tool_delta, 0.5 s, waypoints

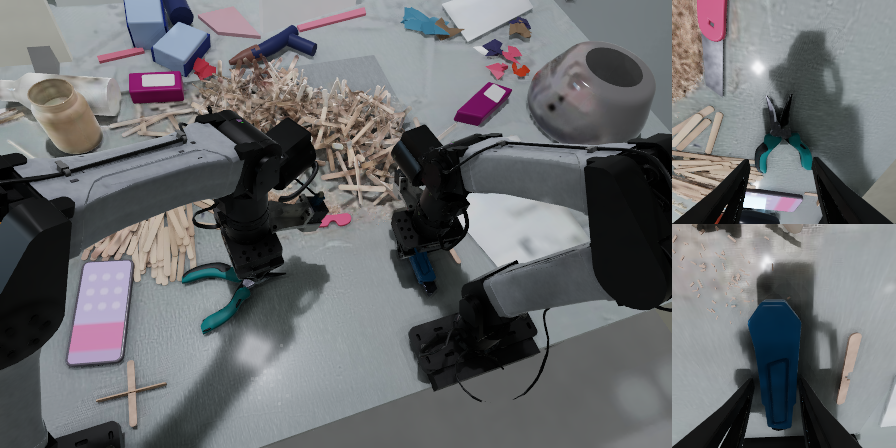R 211 688 372, 1 100 1, 96 -1 27, 47. L -63 626 310, -1 100 -1, 42 -1 -91, 63. Camera 703, 9 85 51, 99 -11 0

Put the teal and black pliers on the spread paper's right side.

R499500496499498500501 L501499502500501500501
